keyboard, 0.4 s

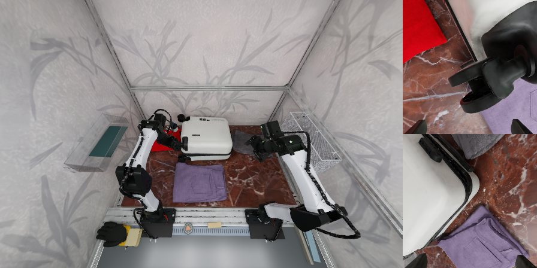R 264 589 382, -22 87 45, 58 49 -65, 77. L -194 666 474, 23 94 24, 89 -11 -44, 72. Camera 892, -1 77 64, 100 1 0

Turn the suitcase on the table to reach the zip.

L> d8 f12 s4 i4 e16 j4 x32
